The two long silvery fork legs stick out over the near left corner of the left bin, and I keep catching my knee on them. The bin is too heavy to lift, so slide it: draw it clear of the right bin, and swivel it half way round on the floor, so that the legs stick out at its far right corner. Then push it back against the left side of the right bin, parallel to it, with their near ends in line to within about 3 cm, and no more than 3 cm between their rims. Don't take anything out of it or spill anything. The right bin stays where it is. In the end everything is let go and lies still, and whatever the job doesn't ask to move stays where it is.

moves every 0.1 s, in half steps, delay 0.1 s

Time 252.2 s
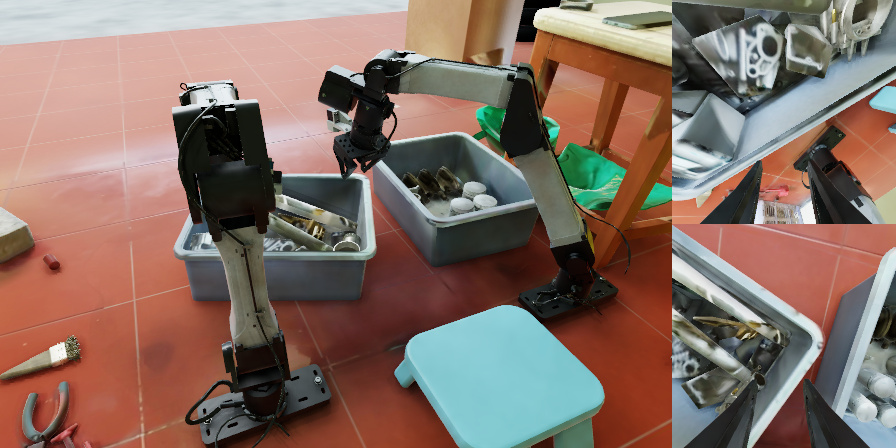C536 R509619464482595526579498561050 L462622407515598485589480459048

R459504566499358529500 L528472486494320568500
R463492572513364538506 L525474489509314568500
R463480574524370548506 L524476491521310570500
R454494542521404539500 L523478493534304568506
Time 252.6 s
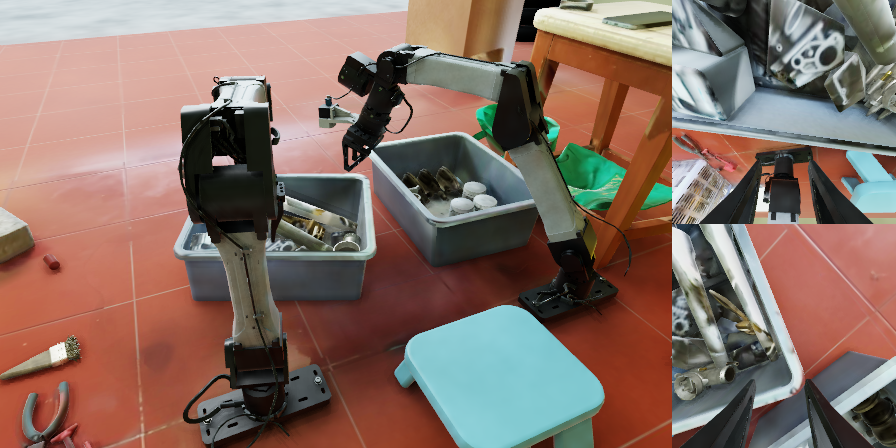C536 R508620479462592506530506595054 L466620407497599484597506522048

R446512511514436528500 L523482495547300568506
R451518488508462515500 L522482499563298563505
R461514478501474509500 L523478501577296561500
R477506482500484506500 L510496501572330549500
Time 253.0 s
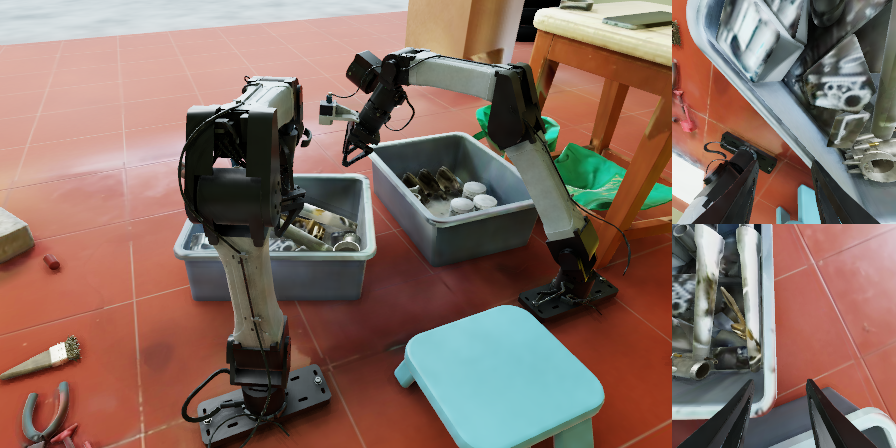C536 R504621484451587500501500600056 L470620407480597488559522578055

R485502489498490506500 L496514499563364538500
R487504489497494503500 L491514497548400527500
R489504488497494503500 L490502499533436515500
R491506489495494503500 L494486504523466506500
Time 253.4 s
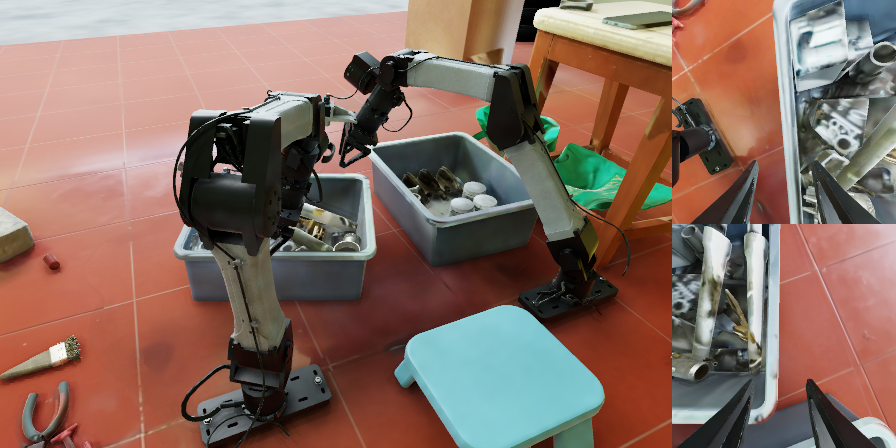C536 R503621484449586500498499600056 L470623407467594494505508600056

R491506489495494503500 L499486497514482503500
R491506489495494503500 L501486492508490501500
R493506489496496501500 L501486490506494502500
R493506489496496501500 L500486487
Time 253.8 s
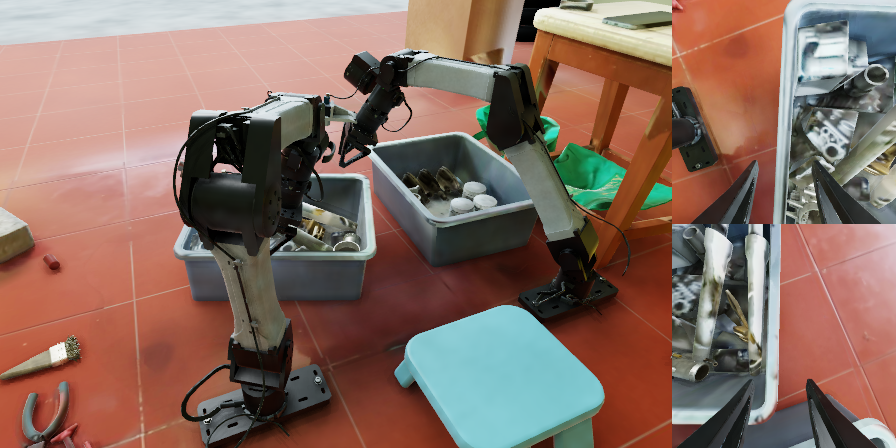C536 R502621484449586500498499600056 L470623409466594497495501600056

R493506489496496501500 L500486487
R493506489496496501500 L502486488
R493506489496496501500 L502486488
R493506489496496501500 L502486488
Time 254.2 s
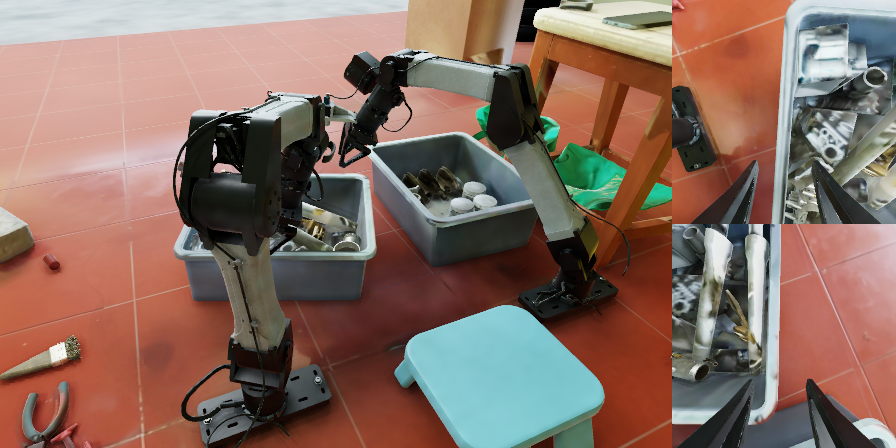C536 R502621484449586500498499600056 L470623409465594497494501600056

R493506489496496501500 L502486488
R492506491 L503486486
R496504494 L502486488
R497500497 L502488488
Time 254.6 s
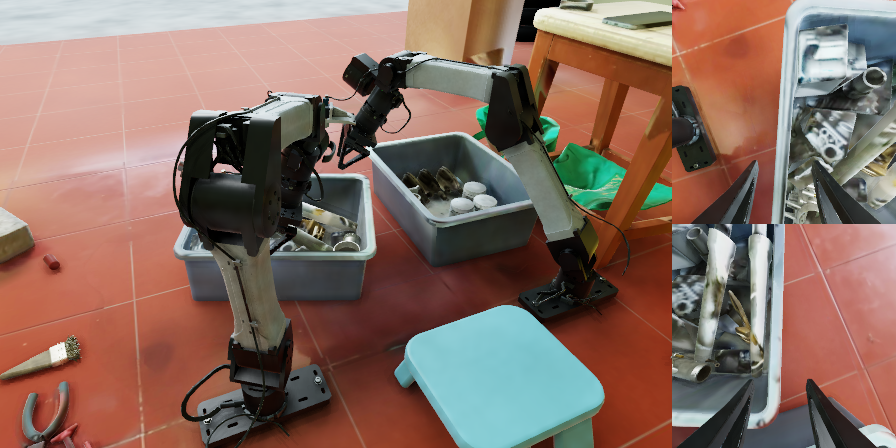C536 R502622483449586498496501600056 L470623409465594498494500600056

R501496498 L500490487
R501496498 L500490487
R501496498 L500490487
R501496498 L500490487
R501496498 L502490488
R501496498 L500492487
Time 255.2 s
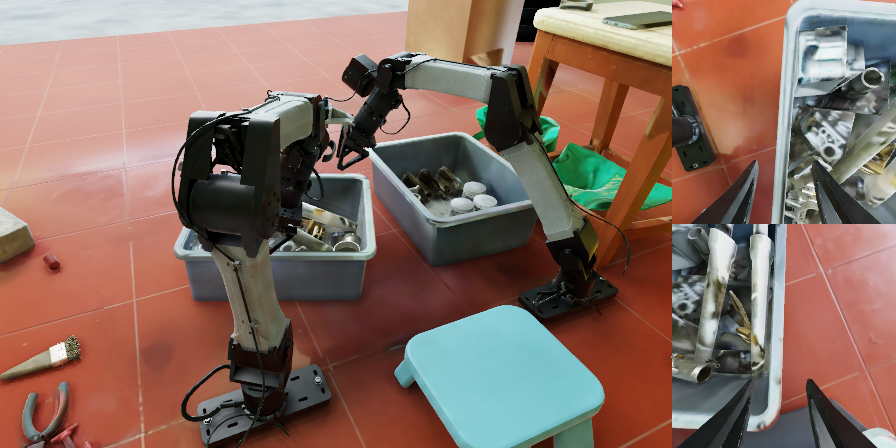C536 R501622483449586497496501600056 L470623409465594499494499600056

R501496498 L499494489
L499498489
R503496499 L499498491
R501496498 L499498491
L499498491
R502496501 L499498491
L499498491
L501498492
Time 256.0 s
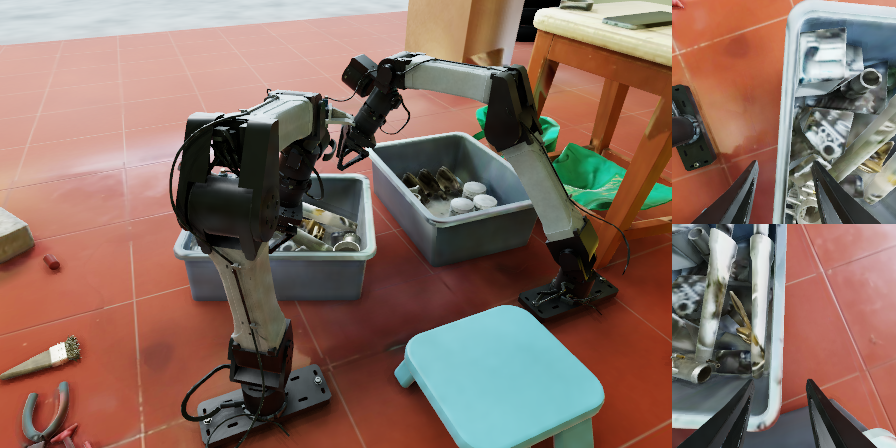C536 R501622483448586497496501600056 L470622408465594499494499600056

L500498494
L501498496
hold
hold
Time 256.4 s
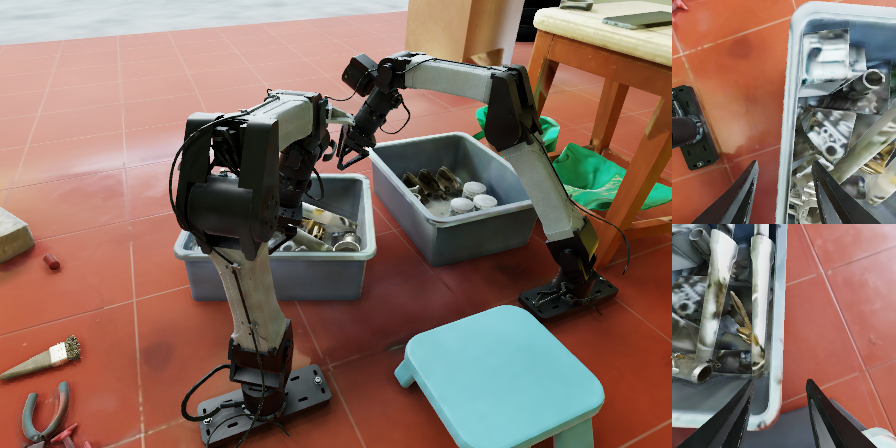C536 R501622483448586497496501600056 L470622408465594498493500600056

hold
hold
R491530501500506500500 L487530506501506498500
R483560501500510500500 L475560513501510498500
R470580501500510500494 L470578515501510498494
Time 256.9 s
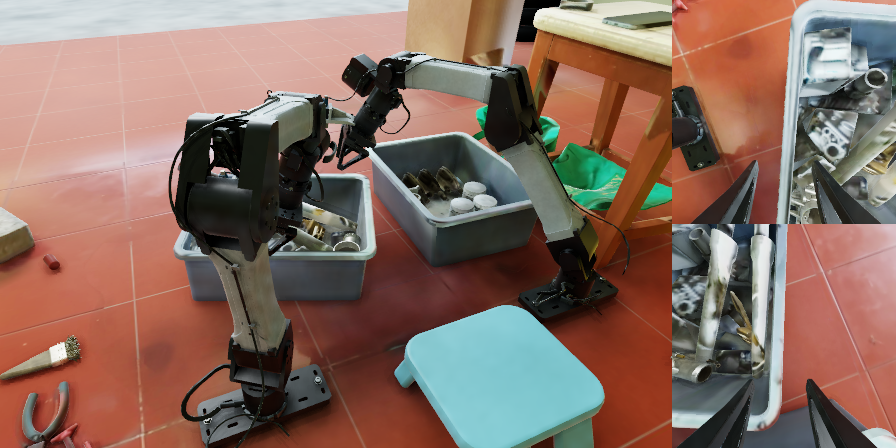C536 R501623482449586497496501600056 L469624407465594497494501600056

R459576503504508501494 L469576523504508499494
R454552512506506506483 L479558531509508499483
R464548513505506504483 L484548530509506499483
R481540513504506501483 L491532528509504499483
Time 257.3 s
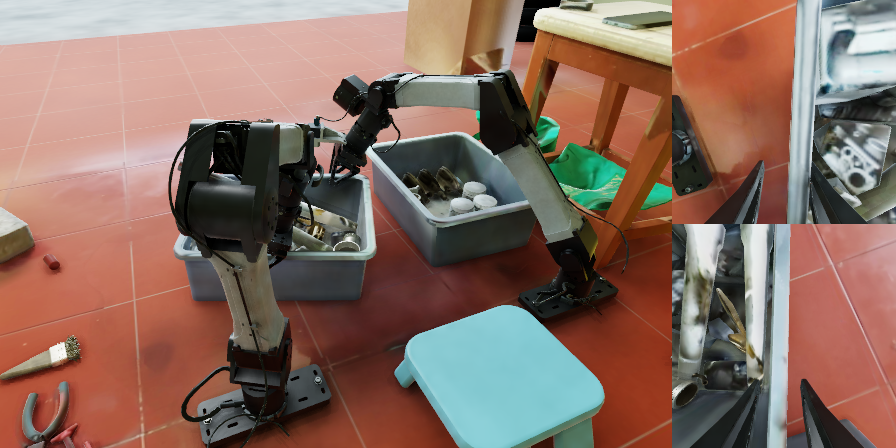C536 R496633481448585497497502600040 L465635406465594496497503600040

R492530510503506499483 L492522523507504498483
R496490511488528498483 L484480524496528499483
R498456525475552498485 L472444522484552499485
R501454530473562499487 L463442521477562499488
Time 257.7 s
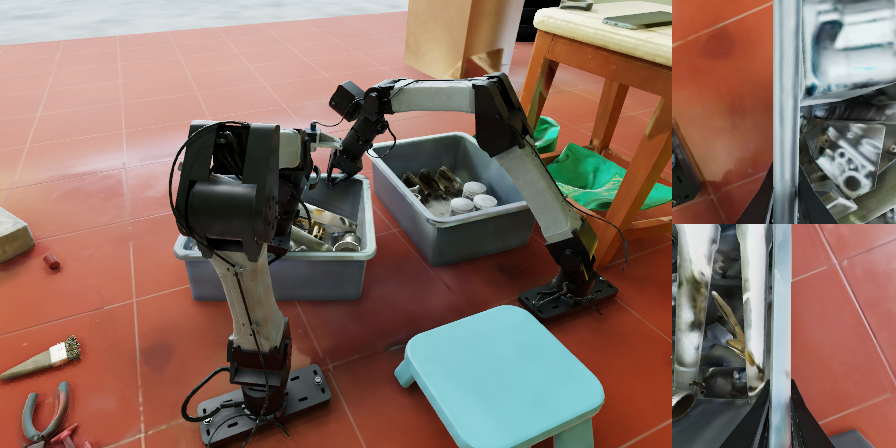C536 R494635480449586495500506600018 L464636408467594499500501600017

R503454528474568502488 L455442527477574505492
R508454532482570504492 L460444533482580509492
R515454532485572506492 L463446534486580510492
R521454532489572507492 L470446534488576511490
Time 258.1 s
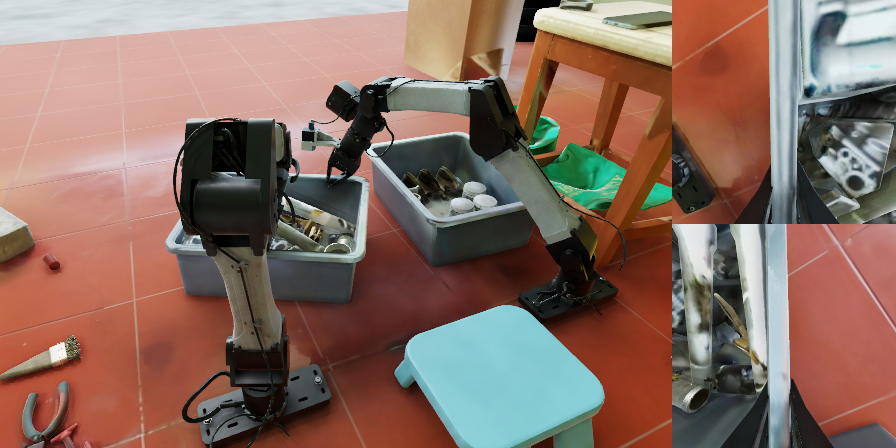C536 R495636479452587492512516598018 L458636410470595498512506599019

R526454530491572508490 L472446535488574511490
R528454530491572508490 L475444536490572511490
R532454530491572508490 L477444539491572509490
R535454528491572508490 L478444539491572509490
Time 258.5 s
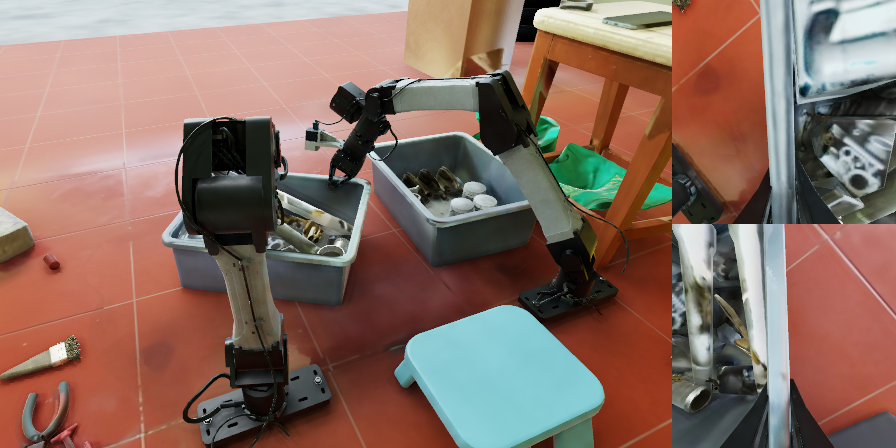C536 R497636477451587496520516597018 L454636412470595499522508597019

R537454529491572508490 L480442542492572510490
R539454530492572506490 L481442544492570510490
R540454530492572506490 L483442545494570511490
R543454529492572506490 L484442547494570511490
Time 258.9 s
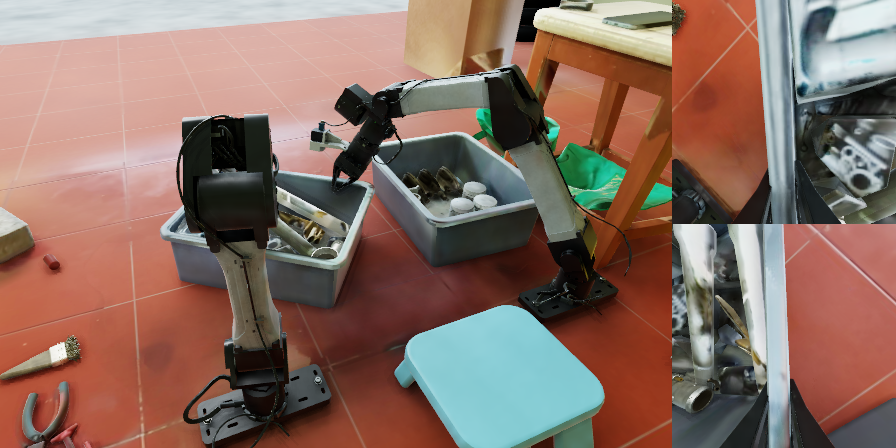C536 R499636475450586500529517594018 L451636414470595501532510594020

R546454528492572506490 L485442550496570511490
R547454528492572506490 L487442552496568511490
R548454527492572506490 L487442552496568511490
R548454527494572506490 L489442553496568511490
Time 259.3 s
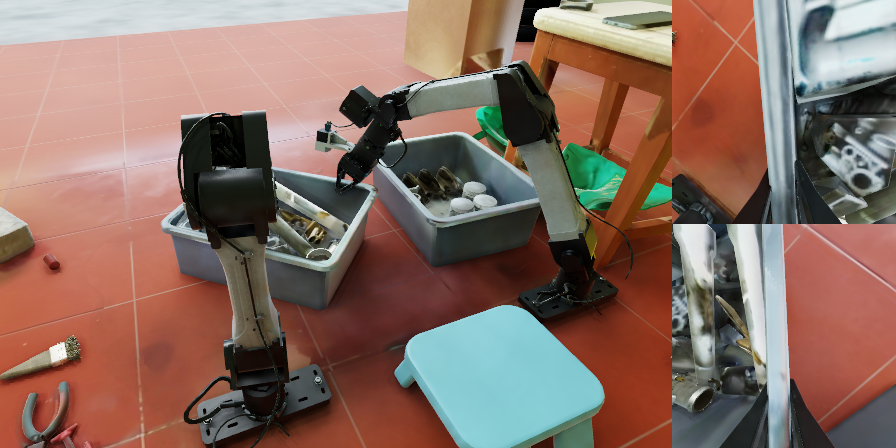C536 R502636474450586504538519591019 L448636417470595503542510590020

R551454525494572506490 L489442553496568511490
R551454525494572506490 L491442554498568512490
R551454525494572506490 L492442556498568512490
R551454525494572506490 L492440556499568515490
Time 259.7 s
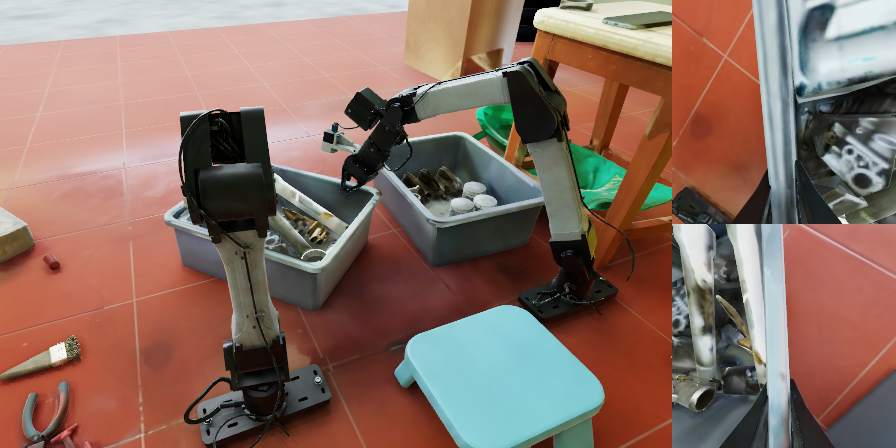C536 R504636472450586507547519586019 L446636421471596505550511586021

R551454523496572507490 L493440559499568515490
R551454523496572507490 L493440559499568515490
R551454523496572507490 L494440561499568515490
R551454523496572507490 L496440562501568515490
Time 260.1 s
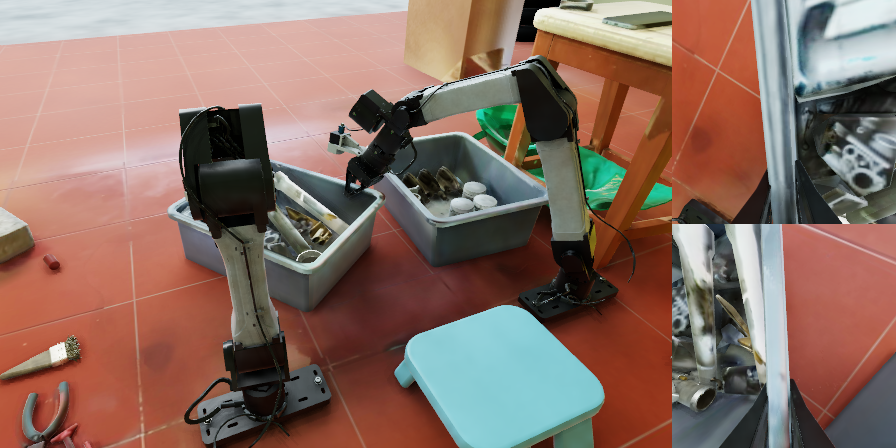C536 R507636469451587511555520581019 L444636424472596506558512581021

R553454524497572508490 L496440564501568515490
R553454524497570508490 L497440565503568516490
R553454524497570508490 L499440565503566516490
R553454524499570508490 L501440566503566516490
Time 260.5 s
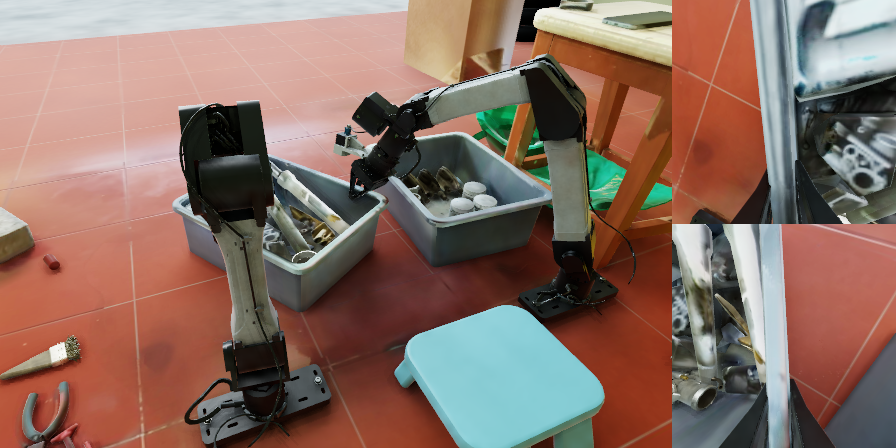C536 R510636467453587515562521576019 L443636428473596508565512575021

R553454524499570508490 L501440568503566516490
R553454524501570511490 L502440570506566515490
R551454523501570511490 L503438568506566515490
R551454523501570511490 L504440569508566515490
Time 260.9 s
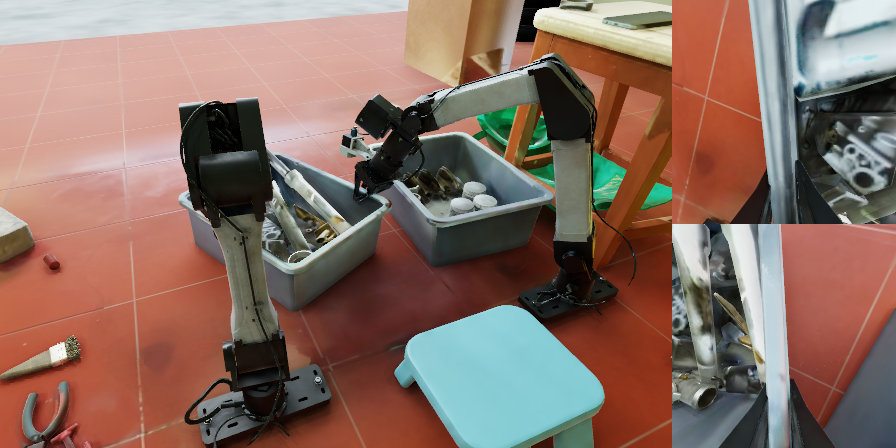C536 R513636465456588518569520569019 L442636432474596510572513568021

R551454523501568511490 L504438569507564517490
R551454523503568511490 L506438571507564517490
R551454523503568511490 L508438572507564517490
R553454524502568513490 L509438575509564518490
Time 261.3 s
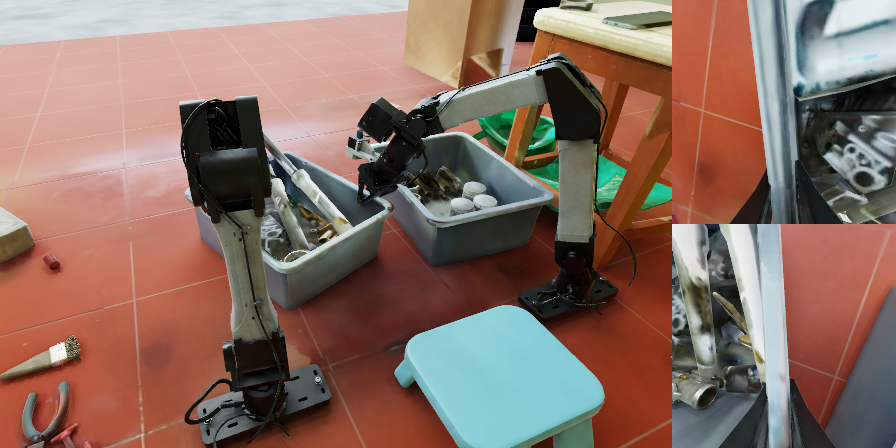C536 R515636462458588522575520563019 L442636436475596511578513561021

R553454524502568513490 L509438573509564518490
R553454524504568514490 L511438573509562518490
R553454524504568512490 L511438573511562518490
R553454524504568512490 L513438576511562518490
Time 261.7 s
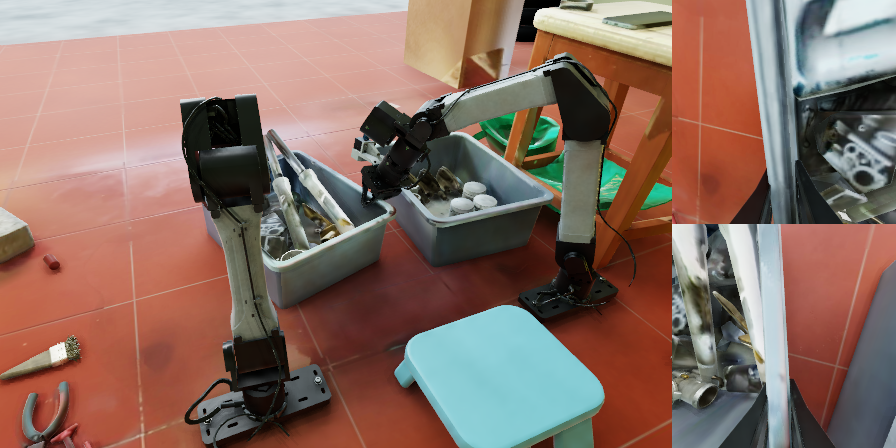C536 R517636459460588525581521555019 L442636440477597513584513553022

R553454524504566512490 L515438577513562519490
R553454524504568514490 L516438577513562519490
R555454525506568515490 L518438578513562519490
R556454523506568515490 L521438577513562519490
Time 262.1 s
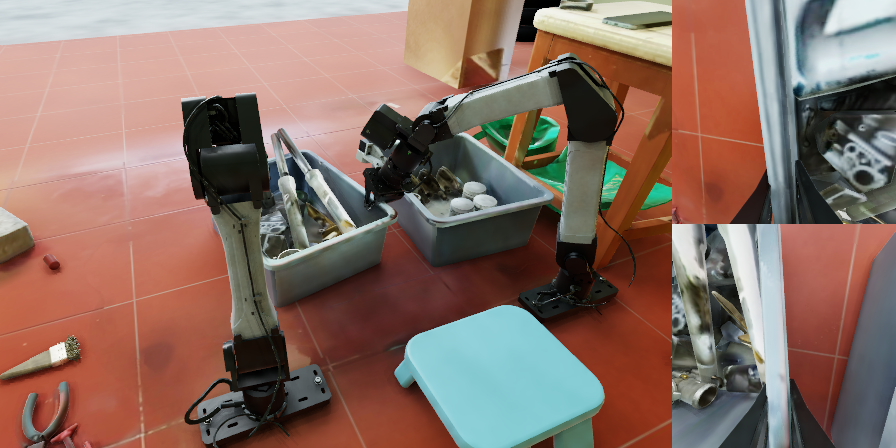C536 R519636457462588528584520550019 L442636443478597514587513547022

R557454525506566515490 L523438577513562519490
R557454525506566513490 L525438578513560519490
R557454525506566513490 L524438580515560520490
R557454525508566513490 L526438580515560520490
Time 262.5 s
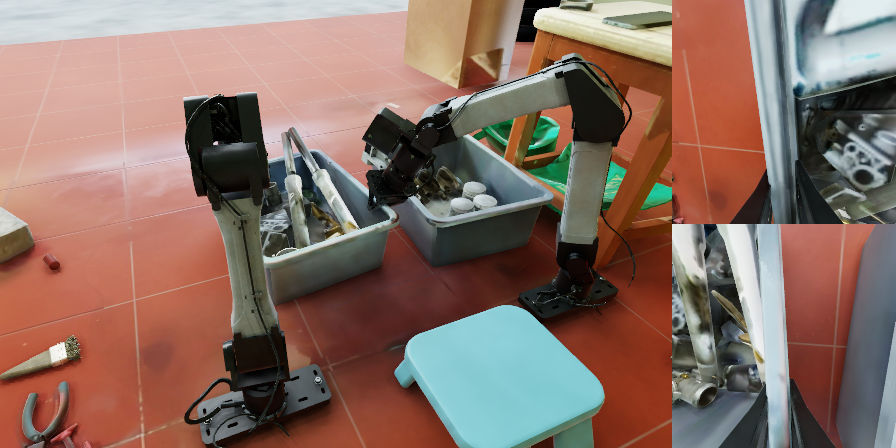C536 R521636455465589530588520543019 L443636447480597515591513540022

R557454525508566515490 L527438578515560518490
R558454523508566515490 L528438581517560518490
R556454523508566515490 L530436580517560518490
R555454525510566514490 L530436580517558518490
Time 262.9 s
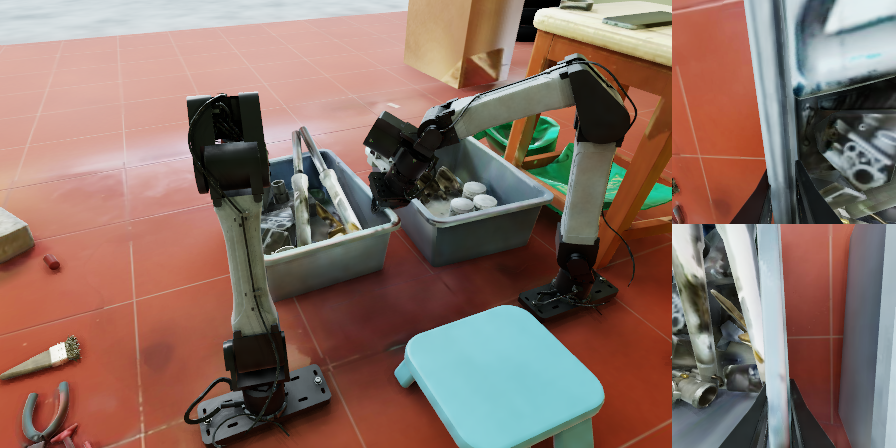C536 R522636452468589533591520535019 L444636451482597516594513532022

R555454525509564516490 L532436580519558519490
R555454525509564516490 L534436581519558519490
R555454525511564516490 L534436581519558519490
R553454524511564516490 L536436582519558519490
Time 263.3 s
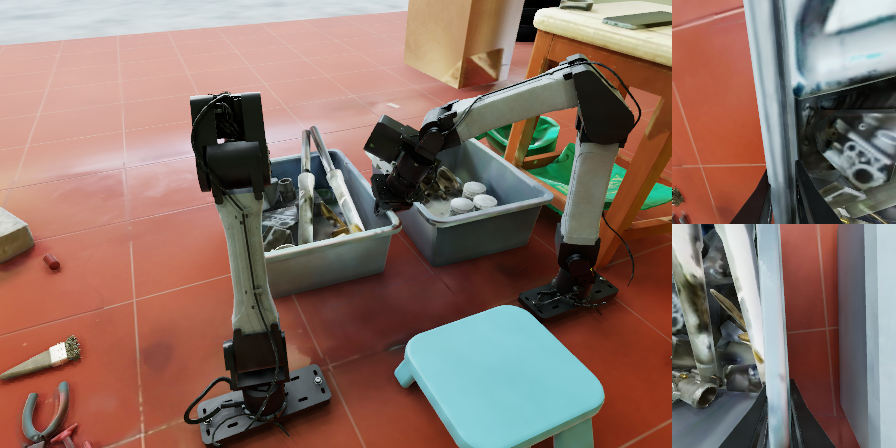C536 R524636450471589536594520527019 L446636455483597517596513524022

R554454522511564516490 L536436582520558517490
R552454526511562516490 L535436577522556518490
R550454527511560516490 L532436574522554518490
R533472515523526489490 L542442550531516496490
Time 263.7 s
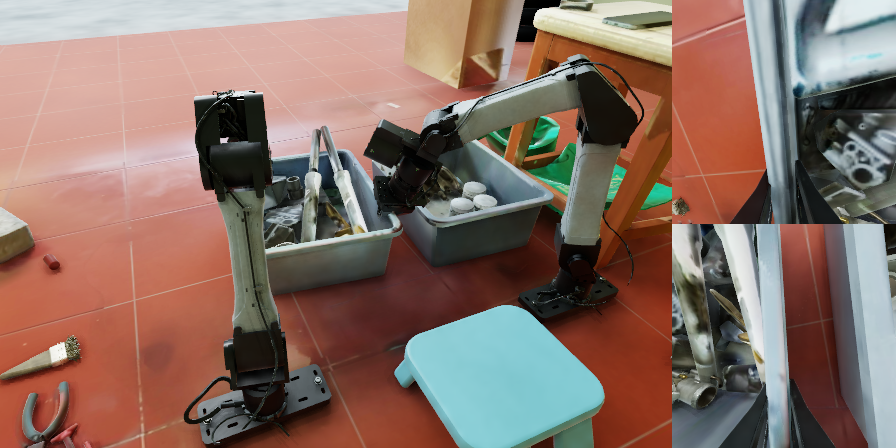C536 R526636448474589538596519521019 L448636458484597517598513518022

R516490501536494461490 L556448529540480475490
R517488506534494463490 L552448526538480475490
R518488508526498473490 L550450527534490480487
R517490506516504489490 L549448531526504485488
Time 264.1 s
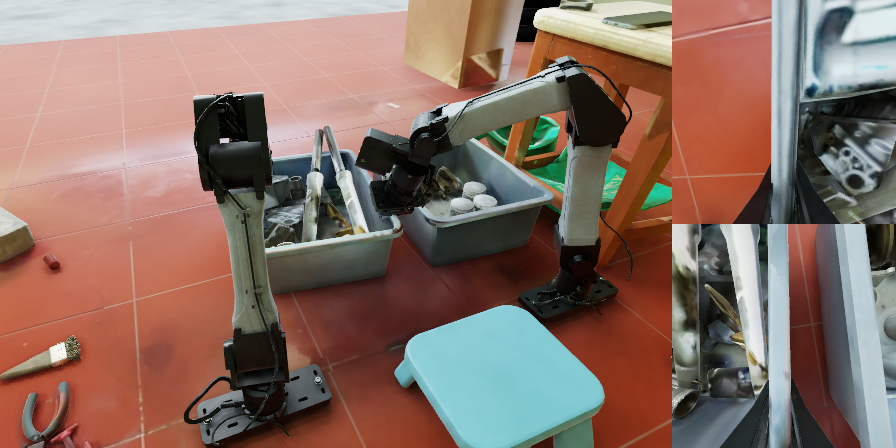C536 R526635448484588545597505525018 L449636459485596523596509527019

R515488507515504492490 L550450527524504485492
R515488507515504492490 L550450527522504484492
R515488507515504492490 L550450527522504484492
R515488507515504492490 L550448527522504484490
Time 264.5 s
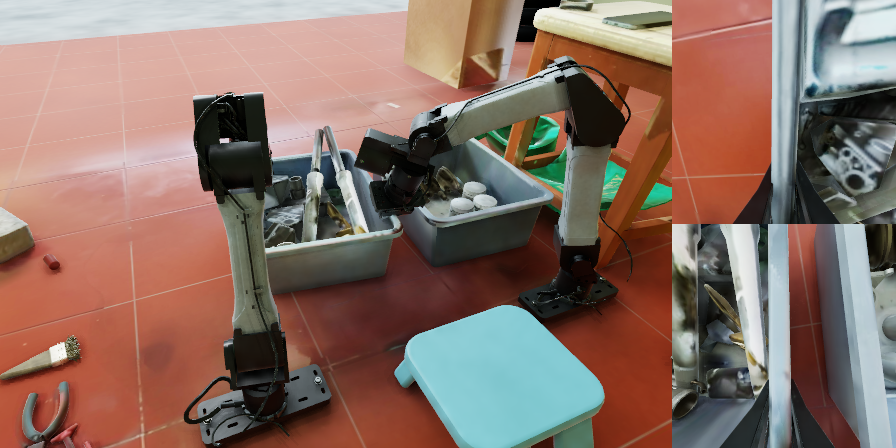C536 R526635448484588545597505525018 L449636459485596523596508527019

R515488507515504492490 L550448527522504484490
R515488507515504492490 L550448527522504484490
R515488507515504492490 L550450527522504484490
R515488507513504494490 L550450527522504484490
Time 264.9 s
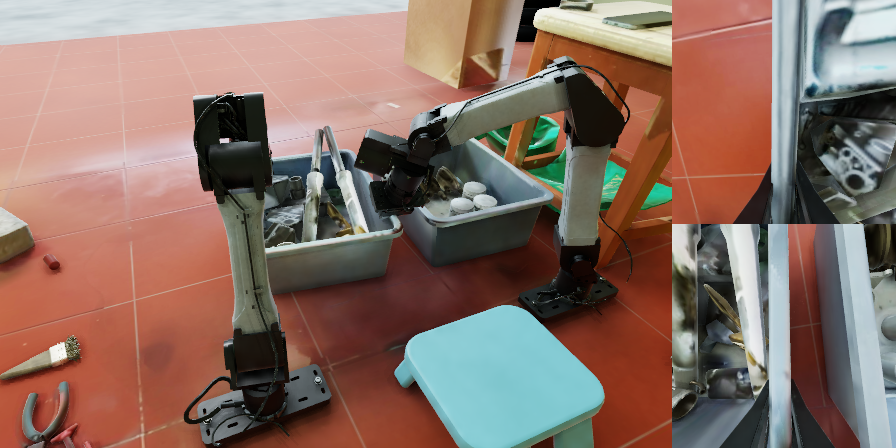C536 R526635448485587546597504525018 L449636459485596523596508527019

R515488507513504494490 L550450527522504484490
R515488507513504494490 L550450527522504484490
R500500500500500500490 L500500500500500500490
hold
L504498501
L504496506
R500498500500500500514 L518496504506502494490
R500496500500500500514 L533496503508502488490
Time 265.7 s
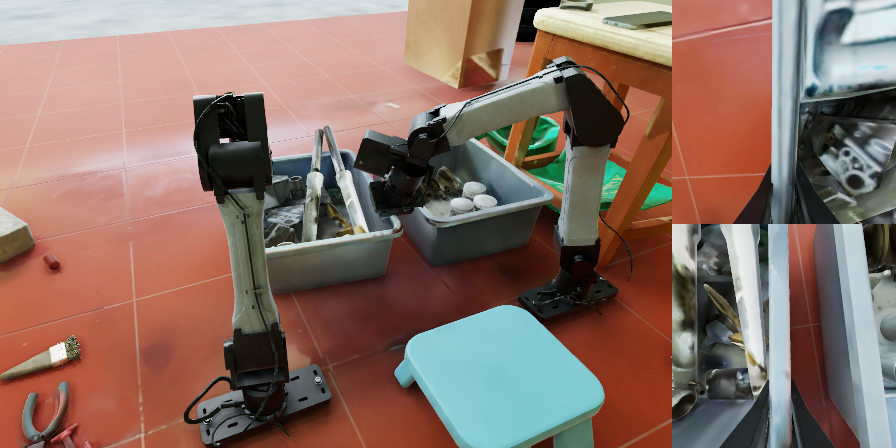C536 R526635448485587546597503525019 L449636459485596523596508527019

R501494498500500500512 L542490506507500492490
R501494503 L552484509505498497490
R506474496 L561480512502498501490
R507454485 L573480516501496504490
